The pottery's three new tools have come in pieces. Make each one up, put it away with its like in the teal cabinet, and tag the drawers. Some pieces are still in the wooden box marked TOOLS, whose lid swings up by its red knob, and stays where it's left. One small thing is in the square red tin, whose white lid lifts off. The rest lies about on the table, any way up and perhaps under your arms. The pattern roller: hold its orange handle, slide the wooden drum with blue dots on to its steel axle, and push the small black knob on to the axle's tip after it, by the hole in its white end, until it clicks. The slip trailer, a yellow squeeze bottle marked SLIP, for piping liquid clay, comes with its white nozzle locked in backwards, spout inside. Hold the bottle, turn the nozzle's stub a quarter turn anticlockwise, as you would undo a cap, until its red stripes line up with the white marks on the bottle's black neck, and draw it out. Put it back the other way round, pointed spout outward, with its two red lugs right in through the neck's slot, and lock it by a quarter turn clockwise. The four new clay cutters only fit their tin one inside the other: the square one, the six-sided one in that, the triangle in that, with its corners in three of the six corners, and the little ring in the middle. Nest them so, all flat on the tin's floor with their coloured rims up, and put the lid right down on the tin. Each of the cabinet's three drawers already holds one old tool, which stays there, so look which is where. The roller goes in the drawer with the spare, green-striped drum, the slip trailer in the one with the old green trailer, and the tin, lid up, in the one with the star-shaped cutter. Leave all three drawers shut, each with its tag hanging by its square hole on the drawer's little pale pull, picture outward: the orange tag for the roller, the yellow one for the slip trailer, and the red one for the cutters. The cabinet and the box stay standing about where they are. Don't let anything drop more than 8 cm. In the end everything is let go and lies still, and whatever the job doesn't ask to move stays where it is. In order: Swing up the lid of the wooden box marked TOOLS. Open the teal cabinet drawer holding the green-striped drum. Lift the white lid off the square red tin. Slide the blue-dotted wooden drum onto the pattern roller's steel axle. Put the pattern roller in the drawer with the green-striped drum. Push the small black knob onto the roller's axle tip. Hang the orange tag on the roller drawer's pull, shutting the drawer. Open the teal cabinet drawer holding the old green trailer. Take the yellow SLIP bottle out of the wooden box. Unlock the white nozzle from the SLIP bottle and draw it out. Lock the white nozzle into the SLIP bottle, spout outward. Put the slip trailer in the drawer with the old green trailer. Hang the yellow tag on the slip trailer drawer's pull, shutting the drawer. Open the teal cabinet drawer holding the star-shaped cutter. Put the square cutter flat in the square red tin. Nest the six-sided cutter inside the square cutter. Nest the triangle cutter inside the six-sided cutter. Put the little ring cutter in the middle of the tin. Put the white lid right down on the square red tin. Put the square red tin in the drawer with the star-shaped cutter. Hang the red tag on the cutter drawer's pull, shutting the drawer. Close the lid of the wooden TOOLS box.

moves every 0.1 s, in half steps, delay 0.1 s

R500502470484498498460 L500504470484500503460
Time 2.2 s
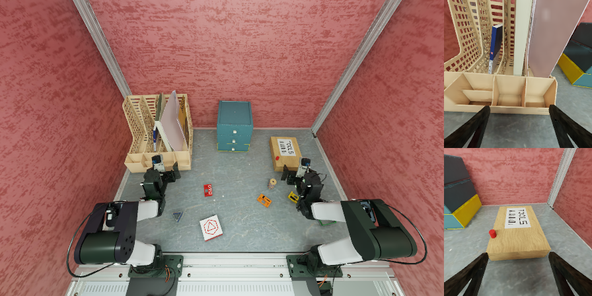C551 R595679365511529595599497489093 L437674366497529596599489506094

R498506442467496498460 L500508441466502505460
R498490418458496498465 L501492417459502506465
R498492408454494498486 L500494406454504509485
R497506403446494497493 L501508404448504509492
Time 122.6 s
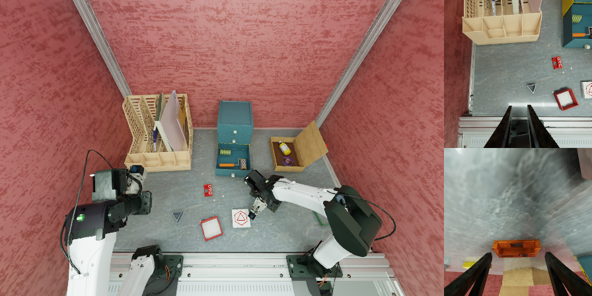C551 R557699333521594527424498565081 L437644310501587550600499500026

R503510499
R503510499
R503510499
R503508499
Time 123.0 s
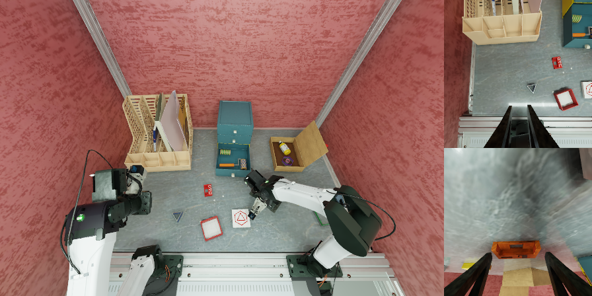C551 R557699333521594527424498565081 L437644310501587550600499500026

R503506499
hold
hold
hold
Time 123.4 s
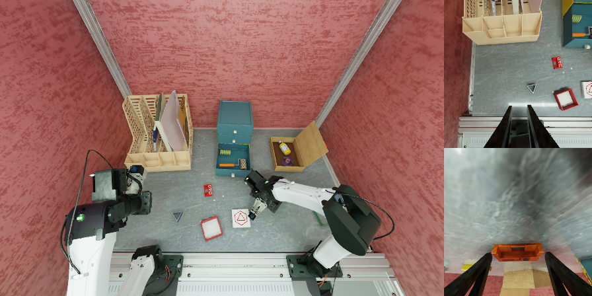C551 R557700333521594527424498565081 L437644310501587550600499500026

hold
R500500500498498499460
R500500500498500499460
R498500499498500499460
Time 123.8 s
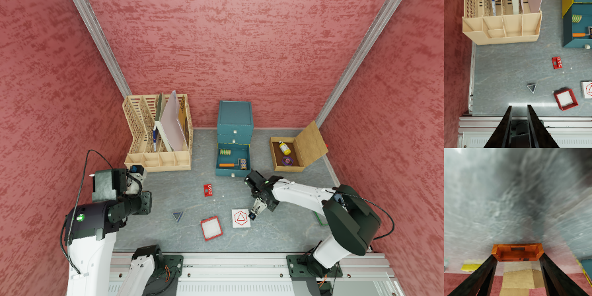C551 R557700333521594527424499565061 L437644310501587550600499500026

R498498499498500499460
R498498499498500499460
R498498499498500499460
hold
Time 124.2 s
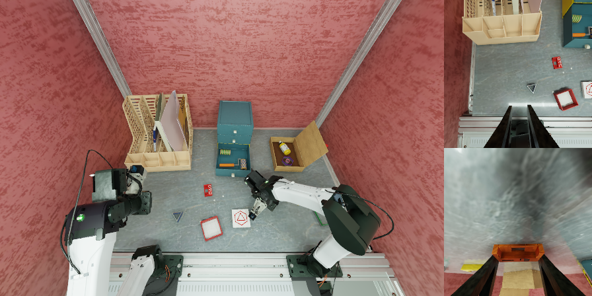C551 R557700333521594527424499565059 L437644310501587550600499500026

hold
hold
hold
R503466497503506499490
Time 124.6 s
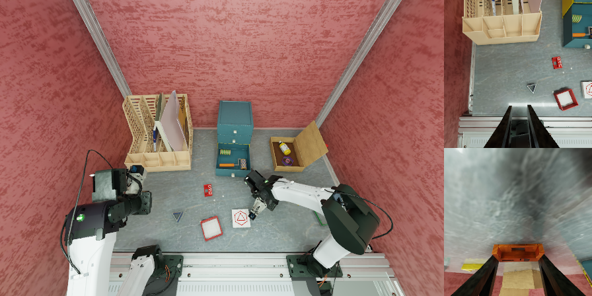C551 R557700333522594526424500565059 L437644310501586550600499500026

R508434495504512499490
R501430504515522506490
R492434516529532515490
R489454519535538519490
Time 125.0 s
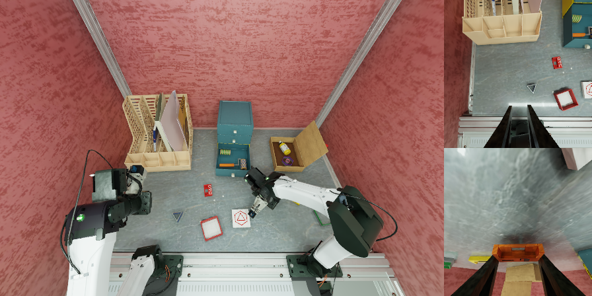C551 R557694333522594526427498569059 L437644310501586550600499500026

R484468522539540521490
R481474523542542524490
R482478521544544527490
R482478521545546529490
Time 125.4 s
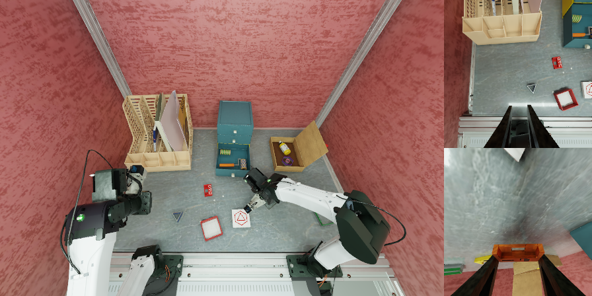C551 R556691334521591535441483579059 L437644310501586550600499500026

R480476525546546532490
R478474526547546534490
R478474526548546537490
R478474526548546539490
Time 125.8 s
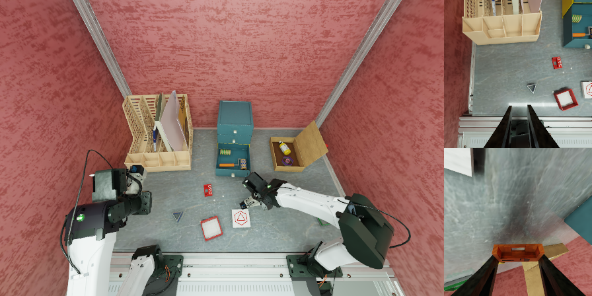C551 R554691335520587545460465585059 L437644310501586550600499500026

R478472526547546541490
R477470528546546542490
R477468528546544544490
R477468528545542546490
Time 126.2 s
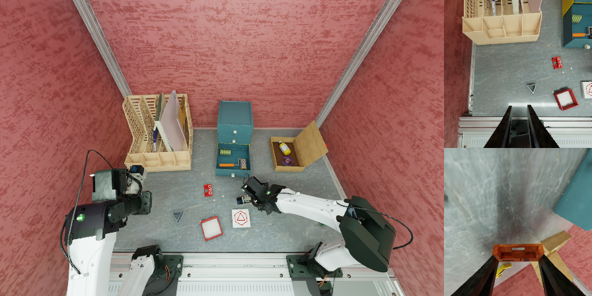C551 R552691336518582554482448584059 L437644310501586550600499500026

R478468526545542546490
R478466526544540548490
R476466525544540548490
R475464527543540550490
